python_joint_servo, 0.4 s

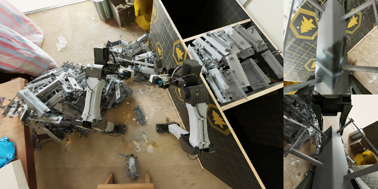R joints 8 77 98 -58 -41 -73, 310 -75 406, 50 74 -45, 76 -12 64, 56. L joints -7 98 110 -66 62 93, 353 37 377, 17 -91 -37, -77 12 -63, 55. Camera 68 6 887, 26 -2 -97, -1 -100 1
right.servo_j([0.142, 1.346, 1.715, -1.015, -0.720, -1.269])
right.gripper.move(0.056)
left.servo_j([-0.119, 1.706, 1.928, -1.153, 1.090, 1.619])
left.gripper.move(0.055)

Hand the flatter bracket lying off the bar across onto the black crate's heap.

right.servo_j([0.144, 1.346, 1.720, -1.016, -0.725, -1.273])
right.gripper.move(0.015)
left.servo_j([-0.119, 1.706, 1.928, -1.153, 1.090, 1.618])
left.gripper.move(0.021)
